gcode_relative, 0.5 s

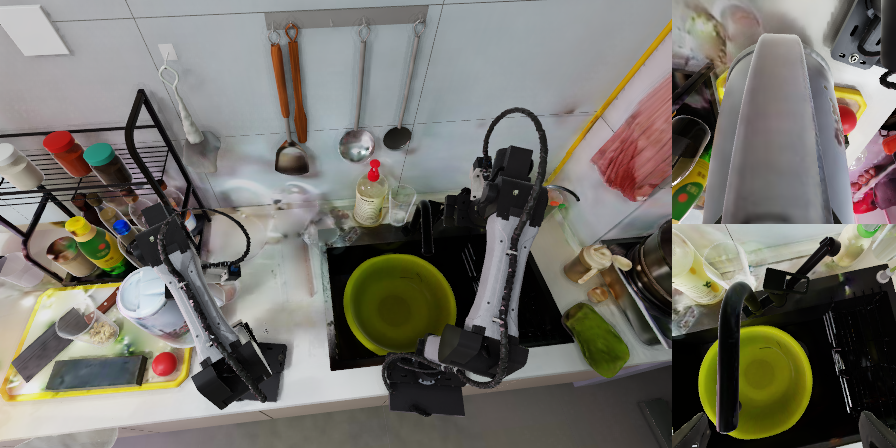R 271 -279 328, 49 -1 -87, -3 -100 0, 93. L 86 343 240, 0 27 -96, -96 -28 -8, 33. Camera -194 -8 957, 56 3 -83, 7 -100 1

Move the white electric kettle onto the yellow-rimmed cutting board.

T2 G91 G1 X22.2 Y41.9 Z-3.6 A4.1 B3.9 C12.7 S0.0
